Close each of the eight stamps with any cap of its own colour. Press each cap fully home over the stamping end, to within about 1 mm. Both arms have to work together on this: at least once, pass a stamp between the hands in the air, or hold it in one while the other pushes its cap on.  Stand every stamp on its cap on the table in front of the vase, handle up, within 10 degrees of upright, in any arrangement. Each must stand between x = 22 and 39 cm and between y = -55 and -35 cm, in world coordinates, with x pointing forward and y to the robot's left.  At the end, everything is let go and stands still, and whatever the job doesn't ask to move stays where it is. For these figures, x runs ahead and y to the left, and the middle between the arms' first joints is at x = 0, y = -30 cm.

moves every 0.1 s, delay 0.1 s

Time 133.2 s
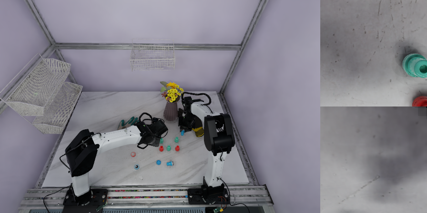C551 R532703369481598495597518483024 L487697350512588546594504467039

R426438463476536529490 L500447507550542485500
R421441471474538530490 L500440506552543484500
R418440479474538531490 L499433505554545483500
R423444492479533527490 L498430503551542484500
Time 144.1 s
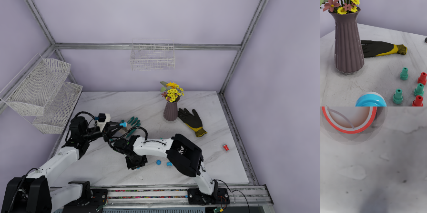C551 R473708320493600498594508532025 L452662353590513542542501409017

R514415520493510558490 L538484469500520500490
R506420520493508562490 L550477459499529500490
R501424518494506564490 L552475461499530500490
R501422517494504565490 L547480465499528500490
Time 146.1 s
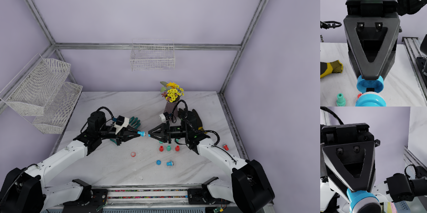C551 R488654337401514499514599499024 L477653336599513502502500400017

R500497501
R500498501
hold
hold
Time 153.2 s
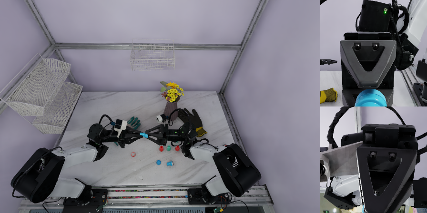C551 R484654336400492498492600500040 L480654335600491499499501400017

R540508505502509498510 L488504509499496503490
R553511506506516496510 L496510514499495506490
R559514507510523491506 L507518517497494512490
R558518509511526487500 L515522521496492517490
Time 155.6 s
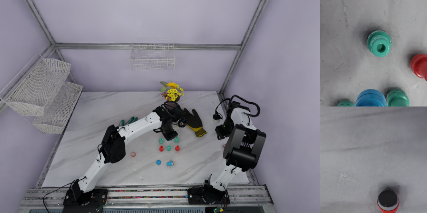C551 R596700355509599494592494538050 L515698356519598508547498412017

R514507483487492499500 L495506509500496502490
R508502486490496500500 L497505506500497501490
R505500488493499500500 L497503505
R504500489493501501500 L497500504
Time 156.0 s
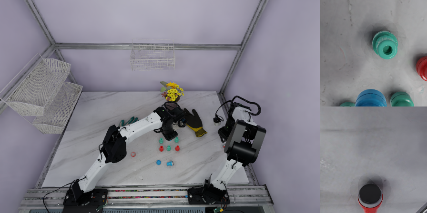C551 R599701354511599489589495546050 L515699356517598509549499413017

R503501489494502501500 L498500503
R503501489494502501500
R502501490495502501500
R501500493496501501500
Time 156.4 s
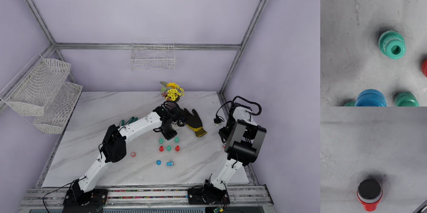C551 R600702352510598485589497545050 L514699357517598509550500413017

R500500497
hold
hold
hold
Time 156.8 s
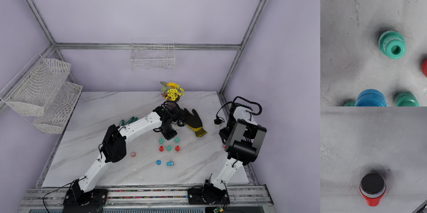C551 R600702351510598483589499545050 L514699357517598509550500413017

hold
hold
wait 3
R501514499 L501506500
R502528498 L500514500
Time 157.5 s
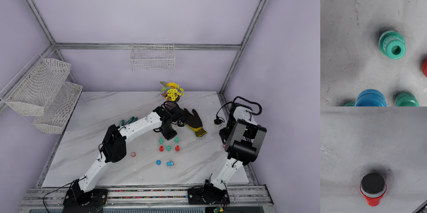C551 R600702351510598483589499545050 L514700357516598509550500413017

R502538497 L501520500
R502540496 L502519501
R504531500 L505513503502501498490
R504523502503500498500 L506510504503501497490
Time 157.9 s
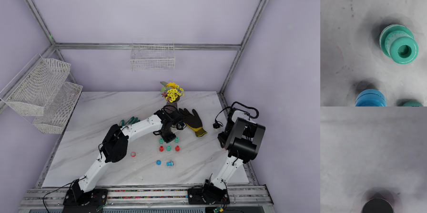C551 R600713349508598481590501544050 L513709356514599507550499413017

R503514502503499498500 L506505504503501497490
R501509501 L504505502
R501506500 L504505502
R500504499 L503507501
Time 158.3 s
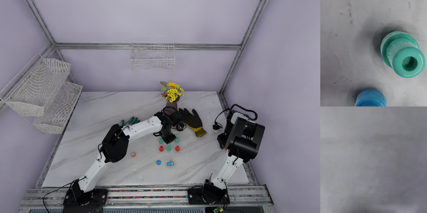C551 R601715350510598483590498544050 L514710357516598509550499413017

R500504498 L503508501
R499504497 L502509500
R499503497 L501510500
R499502498 L501510500
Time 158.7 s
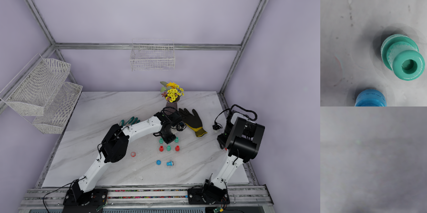C551 R601716349510598483590498544050 L514710357517598509550500413017

R500500500500500500460 L501507500500500500514
R500500500500500500460 L501503500500500501512
R500499500500500500469 L501502500500500501510
R500499500500500500477 L501499500
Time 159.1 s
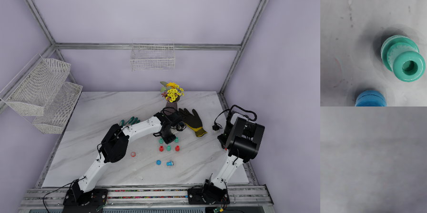C551 R601716349510598483589498545025 L514710357517598510550500413028

R500499500500500500477 L501487500
R500499500500500500477 L501474500
R499491502 L498466492507506501512
R498482504 L494465483513511502512
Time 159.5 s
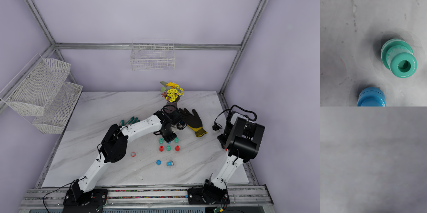C551 R601716349510598483589498545025 L516705359519597512550501413032

R484468501498505501490 L488470472524519503507
R470457500497509501490 L497461469534526498500
R448454492494518502490 L504457473543531494500
R431455485491525502490 L510456482548533491500
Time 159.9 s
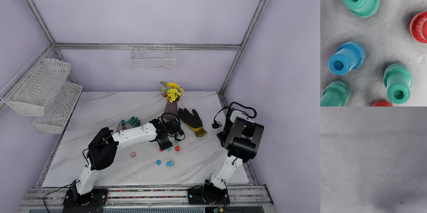C551 R595709350510597479591500541025 L508701343516595528527522406039

R421461478487533504490 L511460488550533490500
R417466474485539505490 L512462489551533490500
R417469473483544505490 L514461488551532490500
R416469473482547504490 L516456486551531488500
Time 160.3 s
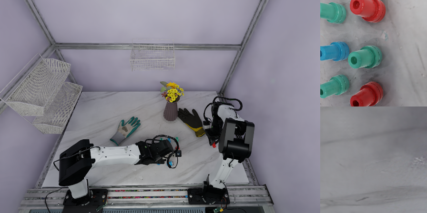C551 R571701345500594465599506515025 L505699333534577554494559420039

R414469474482547504490 L517452482549531487500
R413470474482547504490 L516449479548530487500
R412472474483546504490 L517448478543526487500
R412473474483544504490 L517448477538523486500
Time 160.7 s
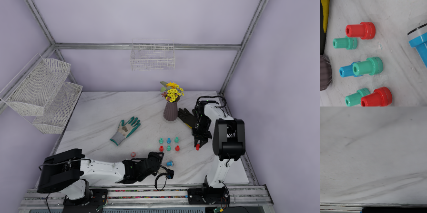C551 R546696339482588455597507476025 L504697324557552564473585456039

R422478474484538504490 L519451483529517487500
R431482477486533504490 L520455490521511487500
R450489484490525503490 L517460496514506488500
R462493489494519502490 L511471498508503491500
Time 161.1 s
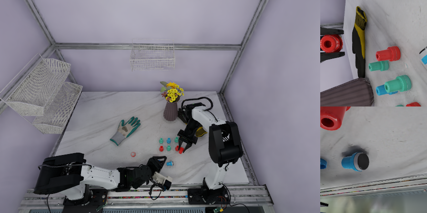C551 R526692331468581451586504449025 L508689319570533563473594480039

R477495495497513502490 L507480499505501493500
R486494497498509502490 L505485500503500495500
R491493499499506502490 L505486499502500495500
R493493498500504503490 L504488499502500495500
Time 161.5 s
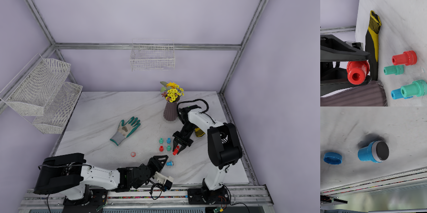C551 R522693330464580452581502442025 L509687319571530563475595483039

R494493498500503503490 L504488499502500495500
R494493497500502502490 L503491500501500496500
R495493497 L502494501
R497495498 L501497501
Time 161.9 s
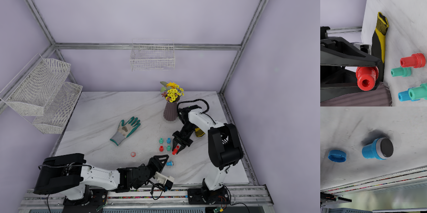C551 R521691330462580453580503440025 L510685319572527564478596484039

R498497498 L501498500
hold
hold
hold
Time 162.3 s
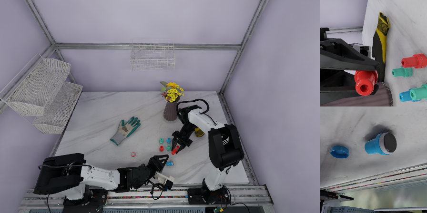C551 R520691330461579453580504440025 L510685319573526564479596484039

hold
hold
hold
hold
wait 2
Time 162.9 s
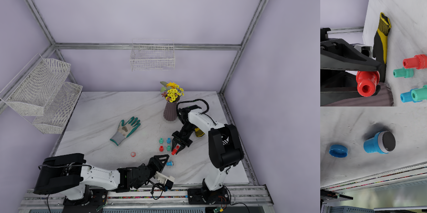C551 R520691329461579453580503440025 L510684319573526564479596484039

hold
L509501507
L518502514500499501500
L523505517
L521514518499500504500
L514517514499501505500
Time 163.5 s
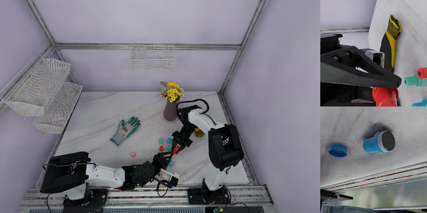C551 R520691329461579453580503440025 L517682323572524565482597484039

L511516509499502505500
L506514505499502504500
R498498500 L504512504500502503500
R497497499498501503490 L503511504500502503500
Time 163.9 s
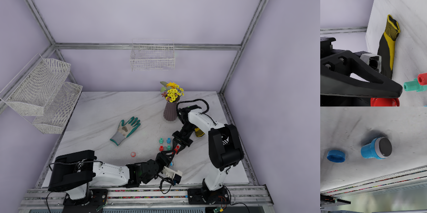C551 R521692330464581454581502441025 L519683325572525565481597484039

R497497499498502503490 L503511503500502503500
R497497498498501503490 L503511503499502503500
R496497498498501503490 L502511503499502503500
R496497498498501503490 L502510502499501503500
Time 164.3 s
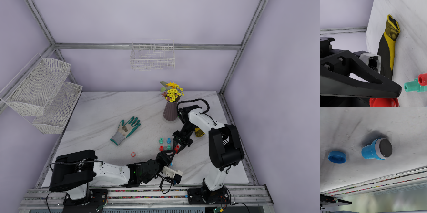C551 R521691330463581454580503440025 L519684325572525565480597484039

R496498497 L501508501
R502503501 L500502498500501501461
R505505503503498497490 L500499498500501500461
R505505503503498497490 L498501498500500501483
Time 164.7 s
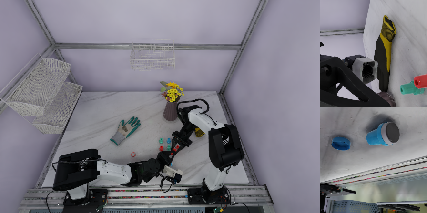C551 R519690329458577452579504438025 L520686326572526564479596484017

R505505503503499497490 L498502498500500501484
R505505503502499497490 L498502498500500501484
R505505503502499497490 L498502498
R505505503502499497516 L498502499
R504504503502499497516 L498502500
R504504503502499498513 L497501500
R502501502 L498499500
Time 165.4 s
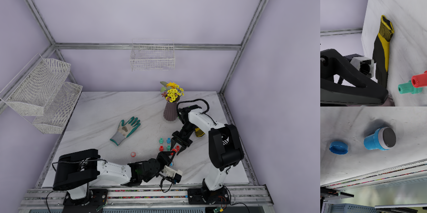C551 R520690329461579453580503440039 L519687326571528564477596483017

R502496504 L494496497
R503491505 L491493493
R503491505 L485489487
R503493502 L481485482
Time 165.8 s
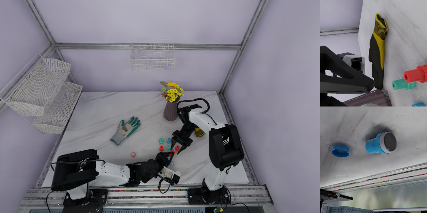C551 R521689332461580455580506440039 L517687324572529563476596483017

R485496502501493499500 L482486486
R468495506505485499500 L485489491500498498490
R447501507512473499500 L492494497499497498490
R438510505516465498500 L495498500499497499490
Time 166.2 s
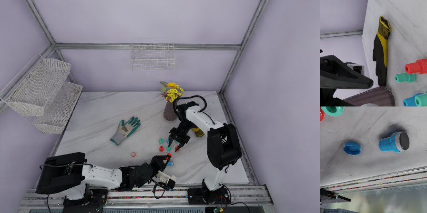C551 R512687333468584456588510454039 L512684319573528563476596485017

R438517505520460497500 L497498501499497498490
R440520508524458498500 L498497502499497498490
R443521511526457498500 L499497501499498497490
R444521512527456498500 L499496501499498497490
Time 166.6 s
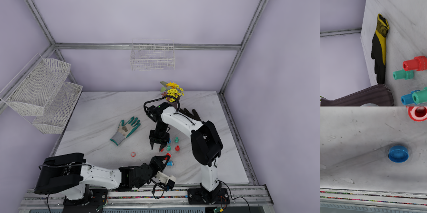C551 R491691332487593466599514501039 L512684320572529563476596484017

R441524513527455498500 L499496501
R439527514527455498500 L500496501
R445528513524461498500 L500496500
R452528513520468498500 L500497500
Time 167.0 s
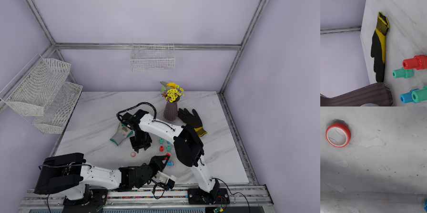C551 R470697333498599489587507549039 L511684320571528564477596483017

R468525513514479498500 L501497500
R478523512510487499500 L501498500
R489517510506494499500 L501498500
R492511508503497500500 L501498500
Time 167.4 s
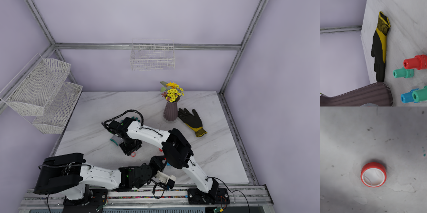C551 R463703335501600500577499564039 L511684320571528564478596483017

R494509506
R494508504
R495509503
R495509503
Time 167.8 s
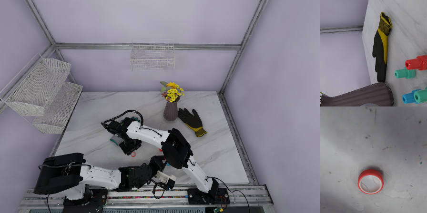C551 R462703335500600501576499565039 L512683320572527564479596483017

R496508502
R497504501
R498501501
hold
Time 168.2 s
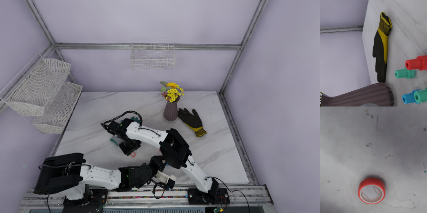C551 R461705336501600501576499565039 L512683320572527564479596483017

hold
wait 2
R500511500
R500523500
R501531500
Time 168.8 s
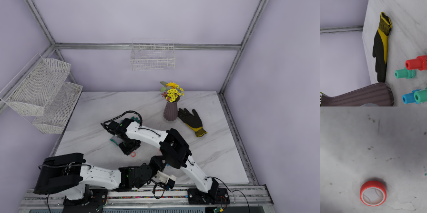C551 R460706337499600502576500565039 L512683320572527564479596483017

R503536499
R502528499
R501520500
R501512499
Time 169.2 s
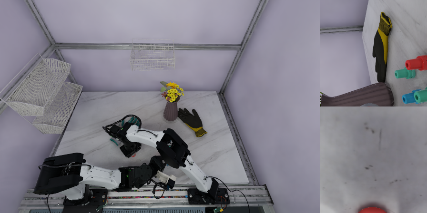C551 R461714336500600502576499565039 L512683320572527564479596483017

R502510499
R504509498
R505508497
R506507497
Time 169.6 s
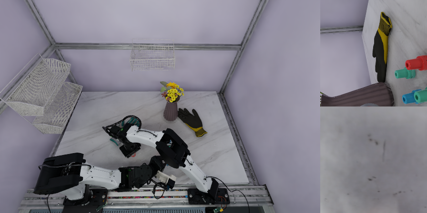C551 R460715337498600502576500565039 L512683320572527564479596483017

R506508496
R506508496
R505506497
R503503499
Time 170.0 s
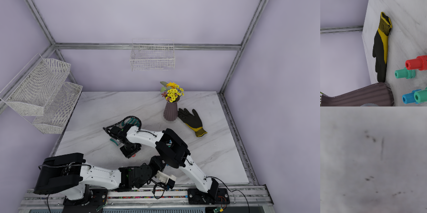C551 R461716336500600502576499565039 L512683320572527564479596483017

R502501499
R501501499500500500461
R500500499500500500461
R500500500500500500477
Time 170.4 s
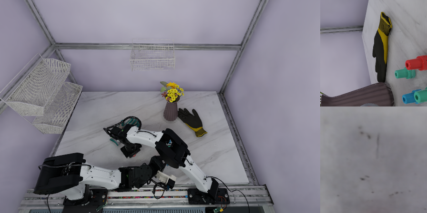C551 R461717336501600502576498565025 L512683320572527564479596483017

R500500499500500500477
R499500499500500500477
R500491499
R500482500
R505461500497504509490
R510440500494507518490
R518421499489513535490
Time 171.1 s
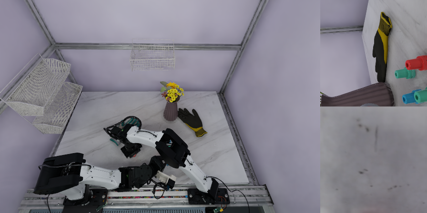C551 R464714335500600498577501564025 L512683320572527564479596483017

R521407503486519549490
R519408503484522558490 L489493498493502497490
R512415502483522562490 L478487495486503493490
R507421499483519564490 L462477496470506486490
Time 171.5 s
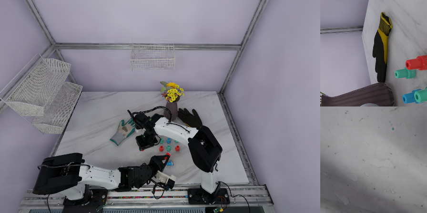C551 R479691336455589490580545539024 L510680319574527562481596481017

R507420499482518564490 L452475499457509482490
R508414501485516562490 L451482502448511481490
R510408502488514560490 L456494497444516483490
R508412499492509550490 L463506495442518486490
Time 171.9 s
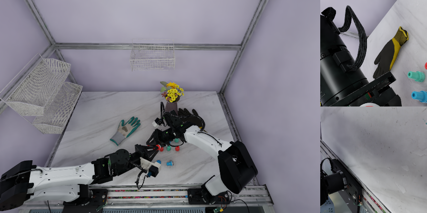C551 R487676338414550496550586507024 L494662324585523548507585448017

R507418496495505541490 L466508495442519487490
R499429498499501530490 L471498493441522483490
R495442498502500522490 L473484496442523479490
R495457498503498514490 L478474501448522478490
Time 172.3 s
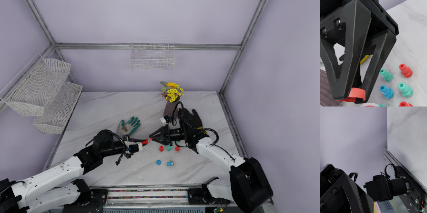C551 R488661338402522500522597496024 L480661332592526528514546412017

R497469497504498509490 L484472503452522480490
R499475496505498507490 L495478499464519485490
R499478496506498506490 L503482497475515489490
R500480496506498505490 L505489493486511493490
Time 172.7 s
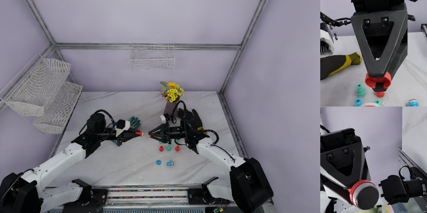C551 R488658338402518501518598495024 L476655338598517509508508401017

R500481495506498505490 L503492494492507496490
R500484496505498504490 L501494495496505497490
R500488497504499503490 L500495497497504498490
R499494499 L500497498498503499490
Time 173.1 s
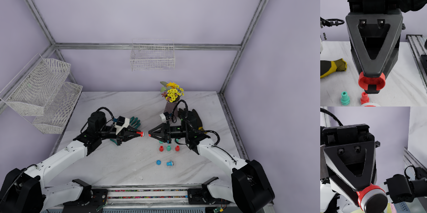C551 R488654337401514500514599499024 L477654336599514504503503400017

R499497500 L500498499498502499490
hold
hold
hold
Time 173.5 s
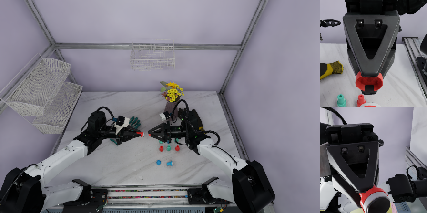C551 R488654337401514500514599500024 L477653336599513501501501400017

hold
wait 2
R498499501 L504497501
R495499501 L509494502
R495499501 L509494503
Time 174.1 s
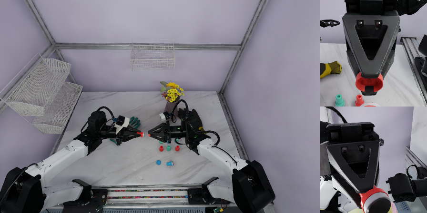C551 R487654336401514499514599500024 L478652336599513500500500400017

R495498503 L507496503
R497499505 L503500504
R498499506 L501501504
R499499506 L501501504
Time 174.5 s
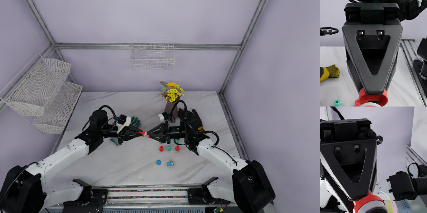C551 R486653336401514498514599500024 L480651336599512500499500400017

R499500506 L501501504
R499500506 L501501504
R499501505 L501501503
R499502504 L500500502
